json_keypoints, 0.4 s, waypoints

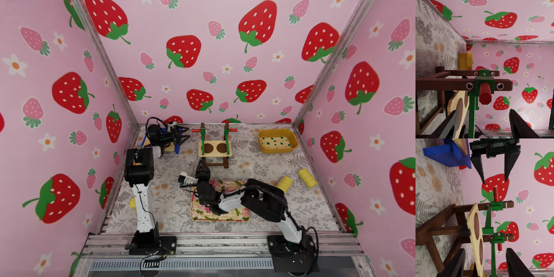R 330 98 142, 99 13 -2, 4 -11 99, 50. L 526 178 170, 32 -95 0, 2 0 100, 62. Camera -116 63 893, 64 0 -77, -1 -100 0
{"right": {"points": [210.7, 82.5, 144.3, 328.4, 101.7, 107.0, 330.9, 93.8, 176.3]}, "left": {"points": [487.6, 291.8, 170.3, 527.1, 178.3, 210.8, 525.8, 178.2, 128.8]}}

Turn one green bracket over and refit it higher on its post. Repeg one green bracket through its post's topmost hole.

{"right": {"points": [247.1, 86.5, 138.8, 368.3, 87.6, 108.1, 365.8, 88.0, 178.0]}, "left": {"points": [487.6, 291.8, 170.2, 527.2, 178.3, 210.9, 525.8, 178.2, 128.5]}}
